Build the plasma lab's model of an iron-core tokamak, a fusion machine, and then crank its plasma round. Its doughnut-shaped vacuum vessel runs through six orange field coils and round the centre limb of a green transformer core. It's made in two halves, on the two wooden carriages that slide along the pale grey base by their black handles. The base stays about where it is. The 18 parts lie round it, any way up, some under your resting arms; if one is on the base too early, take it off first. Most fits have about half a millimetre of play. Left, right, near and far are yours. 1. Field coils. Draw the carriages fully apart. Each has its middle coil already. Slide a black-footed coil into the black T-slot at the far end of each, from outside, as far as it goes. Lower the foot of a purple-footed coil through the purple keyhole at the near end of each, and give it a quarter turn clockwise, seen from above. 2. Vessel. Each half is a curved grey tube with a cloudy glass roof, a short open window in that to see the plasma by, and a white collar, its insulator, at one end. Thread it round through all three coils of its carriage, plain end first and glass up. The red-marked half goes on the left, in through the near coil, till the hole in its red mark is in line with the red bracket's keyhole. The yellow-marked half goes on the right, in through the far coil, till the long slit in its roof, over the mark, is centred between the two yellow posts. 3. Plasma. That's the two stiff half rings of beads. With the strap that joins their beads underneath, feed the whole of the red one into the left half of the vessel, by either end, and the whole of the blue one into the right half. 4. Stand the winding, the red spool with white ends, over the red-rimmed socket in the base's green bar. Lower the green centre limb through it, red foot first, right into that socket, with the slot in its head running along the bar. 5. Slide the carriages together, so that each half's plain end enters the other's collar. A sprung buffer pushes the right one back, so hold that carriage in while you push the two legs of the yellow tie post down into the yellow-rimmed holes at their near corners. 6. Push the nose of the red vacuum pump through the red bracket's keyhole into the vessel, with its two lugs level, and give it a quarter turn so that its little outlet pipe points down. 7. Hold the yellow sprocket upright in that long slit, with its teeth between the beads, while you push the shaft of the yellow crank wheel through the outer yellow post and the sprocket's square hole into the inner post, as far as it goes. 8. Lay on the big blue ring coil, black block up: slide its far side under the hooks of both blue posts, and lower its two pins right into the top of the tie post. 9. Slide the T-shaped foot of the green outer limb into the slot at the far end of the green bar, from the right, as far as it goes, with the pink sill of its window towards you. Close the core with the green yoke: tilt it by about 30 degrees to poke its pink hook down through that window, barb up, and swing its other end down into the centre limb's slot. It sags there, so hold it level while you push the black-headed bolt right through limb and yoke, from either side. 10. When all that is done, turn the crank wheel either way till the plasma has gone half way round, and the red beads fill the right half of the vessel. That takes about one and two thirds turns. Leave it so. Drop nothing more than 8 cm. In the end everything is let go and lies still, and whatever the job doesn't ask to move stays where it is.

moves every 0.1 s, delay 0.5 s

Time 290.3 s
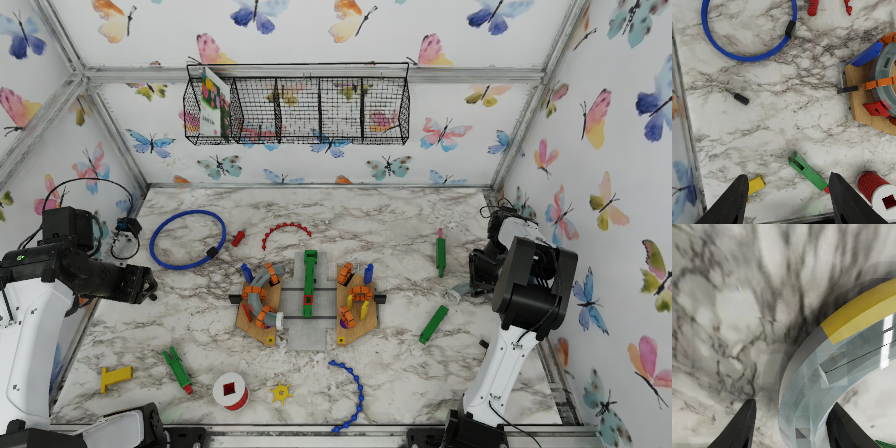C551 R591719374494600501478500402053 L401666344506591541599500484060

R500501500500501500460
R500501500500501500460
R501500500500500500465
R500500500500500500471
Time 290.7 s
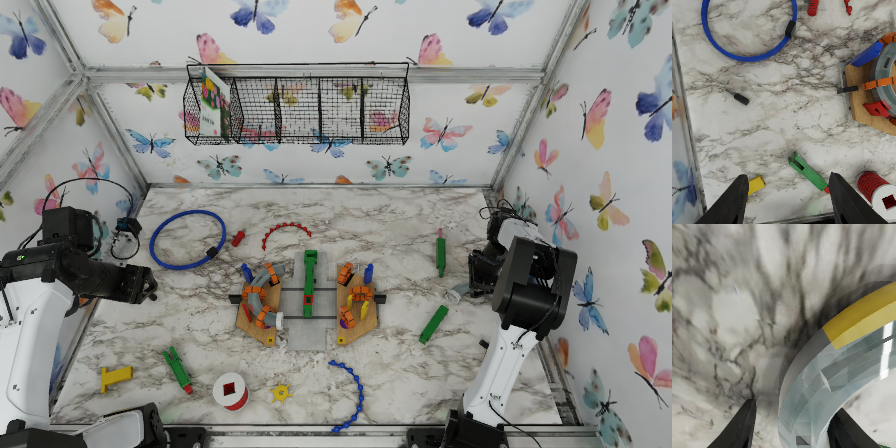C551 R591720374494600501478500403053 L401666344506591541599500484060

R500500500500500500471
R500500500500500500471
hold
hold
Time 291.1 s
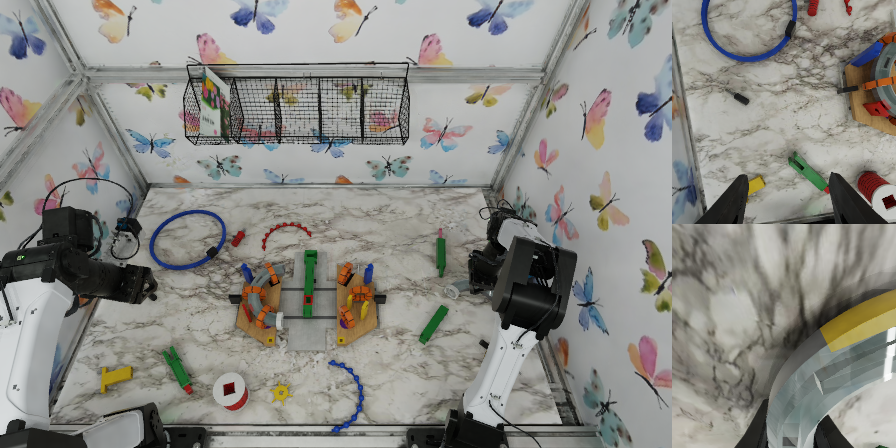C551 R591720374494600501477500403030 L401666344506591541599500484060

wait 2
R500498500 L502505498498501501500
R501497500 L504510496496502503500
R500491500 L508522489492505507500
R500485500 L510534483488507511500
R500474502501498500490 L510541477486509515500
R499463505502495499490 L506539475487509518500
R497451510505489497490 L501535476490509520500
R495443512507484496490 L497531477491509521500
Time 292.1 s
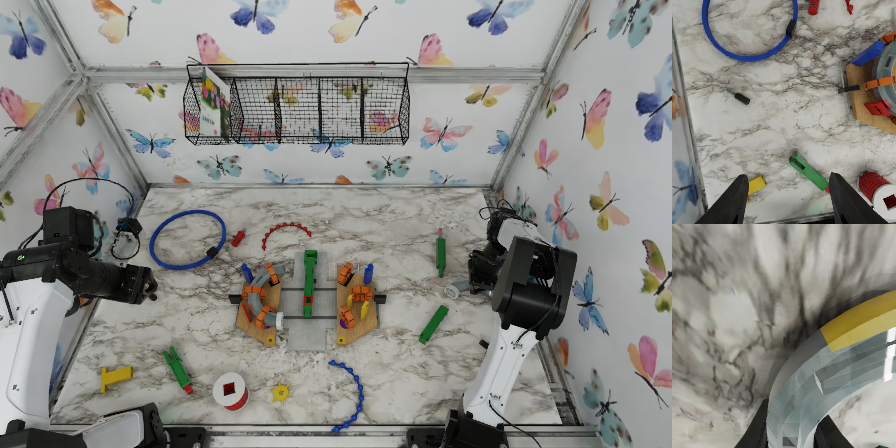C551 R591720374494600501477500403030 L402667344505591540599502483060

R495448508506485496490 L494521485495505516500
R492442509508482495490 L493518486496505516500
R490439509508479494490 L493518486497507517500
R492445507508481494490 L495517486497507515500
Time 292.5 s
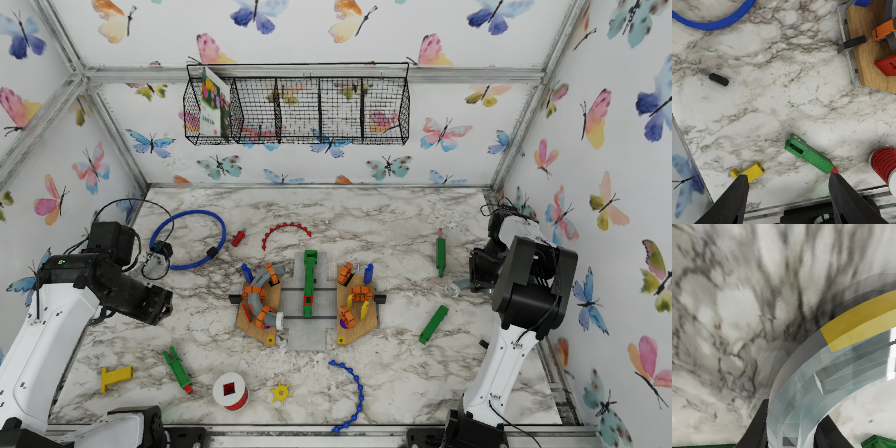C551 R591716375494600501478499402030 L407681336496597523594511467060

R491441506509479492490 L499512493500507516500
R491439504509478491490 L503507502503507516500
R493444503508480492490 L505505504504506514500
R492442503509480491490 L512502511507504512500
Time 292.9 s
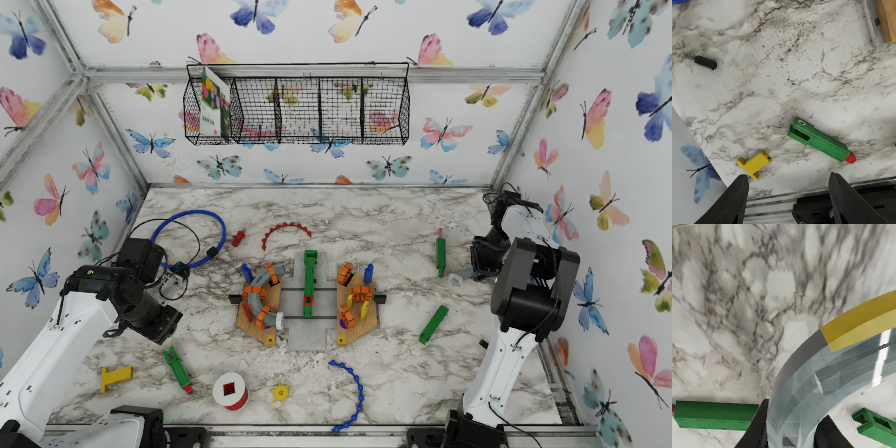C551 R590707378495600504489503401030 L407687331485597518588521458060

R492442500509480491490 L520498516511504511500
R492443499508481491490 L525496519512505510500
R492441499509481491490 L529492520515504507500
R492441497510481491490 L532489521517503505500
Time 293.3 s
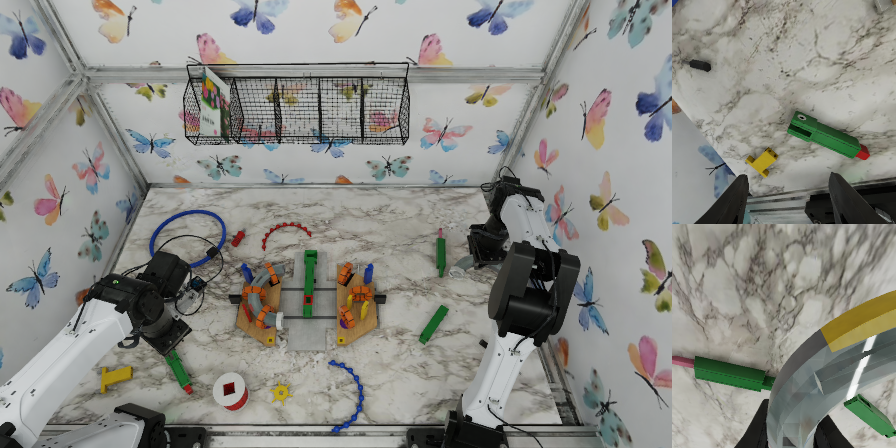C551 R587697380497600509507509401030 L409690329474595519579532447060

R491442495509480490490 L537487521519504504500
R493451495508484492490 L525489517515501503500
R491453496508484492490 L525489513515500501500
R488455495508484492490 L529488511515501500500
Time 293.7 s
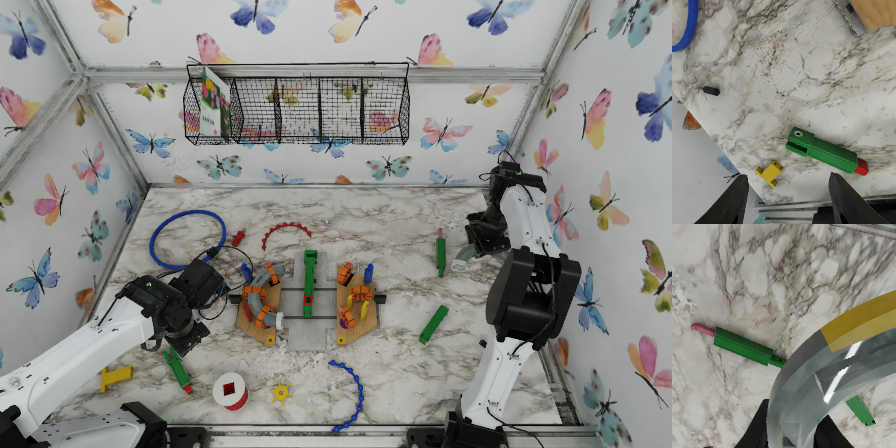C551 R584685381499599514525514404030 L418691333468590529568544441060

R485452495509482491490 L538488509517504500500
R488455496509485492490 L529490509514502500500
R482458498509484492490 L528491507514501498500
R477464499508483492490 L532491505515501496500
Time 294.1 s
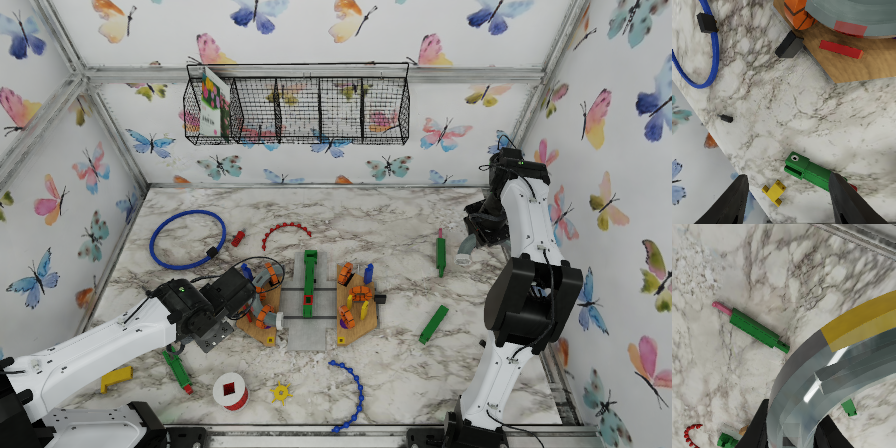C551 R582676381501598518538516409030 L429689337468585542563552443060

R471467500507481493490 L539491503517502495500
R463469500507479493490 L541497503517502492500
R461470501508479494490 L538502504517499489500
R462474501507481494490 L533504505516498488500
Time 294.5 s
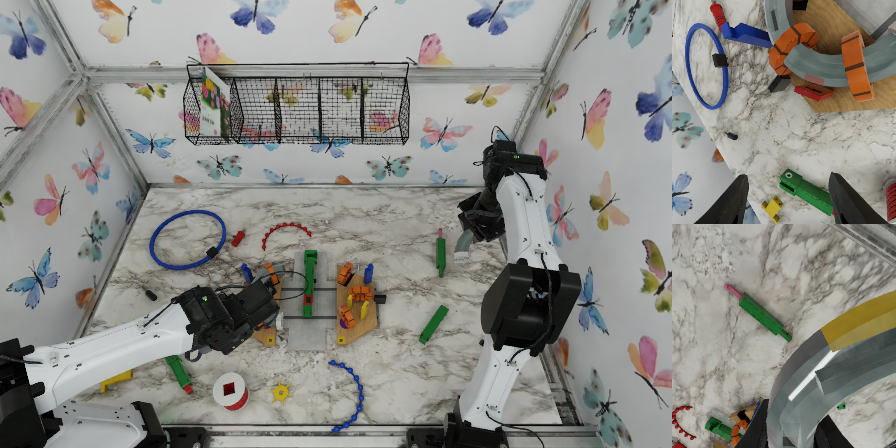C551 R577670380501598520551516415030 L440687338473580553560557444060

R461475499507481494490 L529511504515496486500
R461476499507480494490 L526516504514496484500
R464478499506481495490 L524517504513495484500
R463479497506481495490 L525516503512495482500
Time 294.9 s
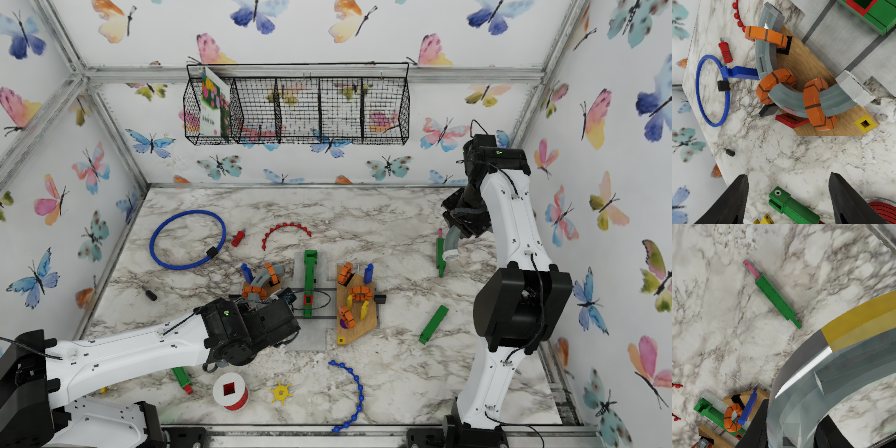C551 R566668381501598520566514426030 L454687337481575564560560447060

R462481497506481495490 L527514502512495481500
R463485496505481495490 L524513501512496481500
R461486495505481495490 L523512500511496481500
R461487494505480495490 L522512499511496480500
